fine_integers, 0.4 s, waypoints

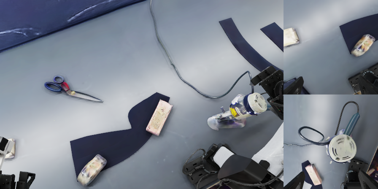R 117 -407 252, 25 -15 -96, -96 -19 -22, 91. L 215 338 223, 25 -16 -95, -50 -87 1, 94. Camera 66 25 801, 35 -16 -92, -42 -91 0
11650,-40688,25188,-23455,19721,-4521,9140,21475,33827,22281,29225,-7749,4409,9365

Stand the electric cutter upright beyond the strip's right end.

8869,-40113,24503,-23242,19184,-5578,9266,21471,33820,22282,29215,-7741,4405,9437
